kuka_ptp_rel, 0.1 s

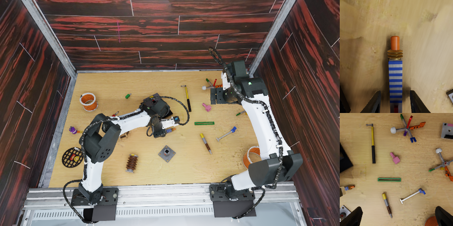R joints 9 87 95 -71 3 7, 348 -261 268, 46 0 -89, 1 -100 0, 93. L joints -41 118 79 -37 8 32, 306 5 18, 7 -26 -96, -96 -27 0, 41. Camera -108 -8 936, 50 -3 -86, -3 -100 1

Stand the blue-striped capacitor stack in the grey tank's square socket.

L: PTP_REL {A1 -0.05, A2 -0.02, A3 -0.08, A4 0.08, A5 -0.08, A6 -0.05}
L: GRIP(0.0)
